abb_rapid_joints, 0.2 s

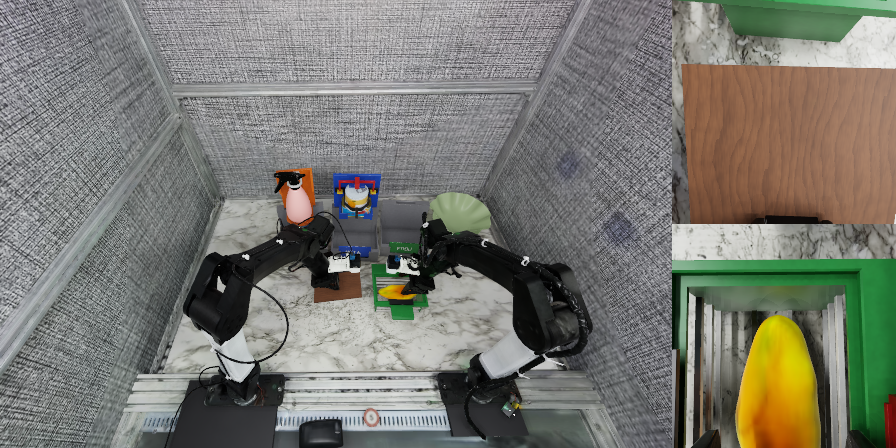R joints 16 91 58 -47 -29 -69, 271 -143 91, 3 51 -86, 100 -5 1, 57. L joints -31 99 71 -50 25 55, 267 67 101, -6 -44 -90, -100 -1 7, 24. Camera -156 56 856, 66 1 -75, -1 -100 -2
T_ROB_R: MoveAbsJ [15.7,90.8,58.2,-46.9,-29.2,-68.6], vmax, fine, tool0;
T_ROB_R: g_MoveTo 57.5;
T_ROB_L: MoveAbsJ [-30.8,99.0,70.8,-49.9,24.6,55.0], vmax, fine, tool0;
T_ROB_L: g_MoveTo 23.8;

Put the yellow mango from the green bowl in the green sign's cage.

T_ROB_R: MoveAbsJ [15.8,87.6,64.6,-56.3,-28.7,-68.7], vmax, fine, tool0;
T_ROB_R: g_MoveTo 56.6;
T_ROB_L: g_MoveTo 0.0;
